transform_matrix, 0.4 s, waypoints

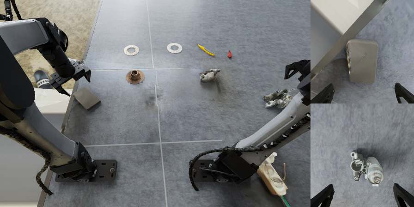R 291 -556 111, 2 -16 -99, -99 -14 1, 93. L 309 311 82, -2 0 -100, 76 -65 -1, 93. Camera -46 -4 560, 50 0 -87, 0 -100 0
right matrix: 0.137 -0.990 0.016 0.291 -0.978 -0.137 -0.155 -0.556 0.156 0.005 -0.988 0.111; gripper: 0.093
left matrix: 0.654 0.756 -0.015 0.309 0.756 -0.654 0.001 0.311 -0.009 -0.012 -1.000 0.082; gripper: 0.093

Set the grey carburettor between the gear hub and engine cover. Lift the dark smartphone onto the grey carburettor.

right matrix: 0.170 -0.985 0.020 0.279 -0.974 -0.171 -0.150 -0.550 0.151 0.006 -0.989 0.053
left matrix: 0.656 0.754 -0.011 0.307 0.754 -0.657 0.001 0.313 -0.007 -0.009 -1.000 0.033
